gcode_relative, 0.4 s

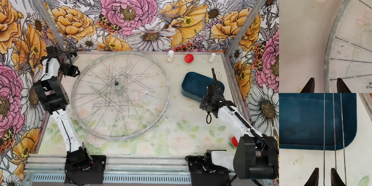R 297 -340 90, 47 -24 -85, -40 -92 4, 21. L 521 445 74, 41 -25 -88, -36 -93 9, 36. Camera -124 29 928, 51 1 -86, 2 -100 -1

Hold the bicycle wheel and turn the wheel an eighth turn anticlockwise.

T1 G91 G1 X0.1 Y-0.3 Z0.0 A0.1 B0.4 C-0.1 S20.8
T2 G91 G1 X-0.2 Y-0.2 Z0.4 A-0.2 B-0.2 C-0.1 S36.5
